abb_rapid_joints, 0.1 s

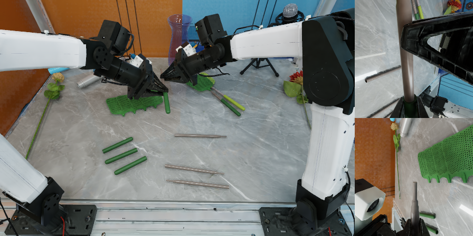R joints 29 112 83 -15 -44 48, 380 44 157, 11 86 -49, 8 -50 -86, 9. L joints -24 91 63 -26 42 -46, 311 46 157, 14 -79 -59, 7 -59 80, 12. Camera -157 -1 541, 68 1 -73, 1 -100 0
T_ROB_R: MoveAbsJ [29.0,112.3,83.2,-14.7,-44.1,48.3], vmax, fine, tool0;
T_ROB_R: g_MoveTo 8.7;
T_ROB_L: MoveAbsJ [-24.2,90.7,63.1,-26.0,41.9,-46.2], vmax, fine, tool0;
T_ROB_L: g_MoveTo 12.4;

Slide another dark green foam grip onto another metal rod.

T_ROB_R: MoveAbsJ [29.0,112.6,83.8,-15.9,-44.5,47.8], vmax, fine, tool0;
T_ROB_R: g_MoveTo 0.0;
T_ROB_L: MoveAbsJ [-21.3,95.1,67.8,-27.6,44.1,-42.8], vmax, fine, tool0;
T_ROB_L: g_MoveTo 11.0;
